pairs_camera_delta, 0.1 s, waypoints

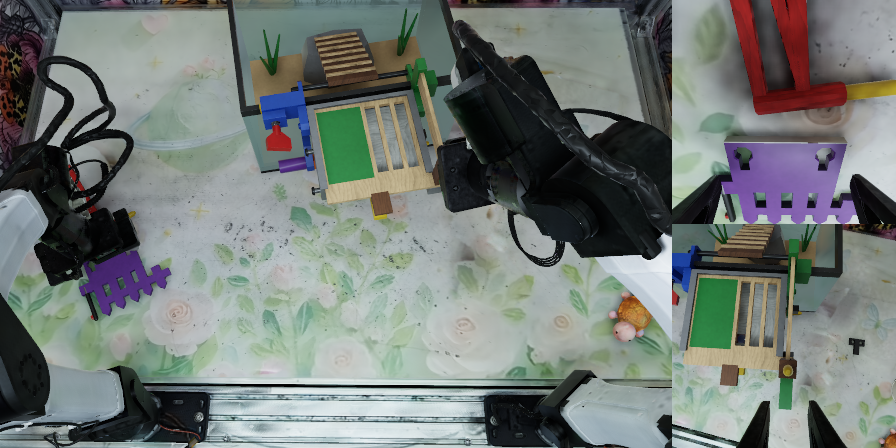R 143 -71 593, -11 -22 97, 97 -22 6, 28. L -368 53 852, 1 34 94, 88 -44 15, 93. Camera 844, -2 -34 -94

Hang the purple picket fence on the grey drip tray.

R: position x=+0 y=+1 z=+0 rotation rx=+0.2 ry=+0.1 rz=-0.3 grip=+1 | L: position x=+1 y=+4 z=+7 rotation rx=+0.1 ry=+0.2 rz=+0.4 grip=+1
